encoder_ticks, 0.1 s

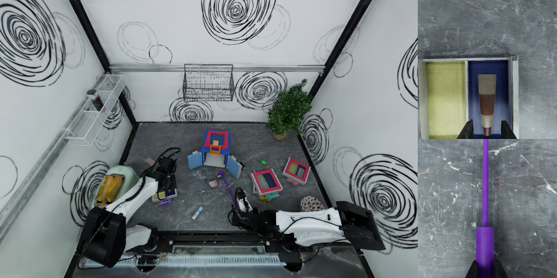R joints 78 69 24 -23 28 53, 130 -101 32, 55 23 -80, 34 -94 -3, 16. L joints -18 72 40 -40 -10 -30, 254 262 63, 32 10 -94, 26 -97 -1, 25. Camera -126 52 888, 64 0 -77, 0 -100 1
2930,2830,2319,1783,2368,2646,16,1846,2862,2499,1590,1935,1712,25

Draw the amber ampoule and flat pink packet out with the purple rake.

2924,2681,2246,1732,2321,2555,0,1846,2862,2499,1590,1935,1712,24
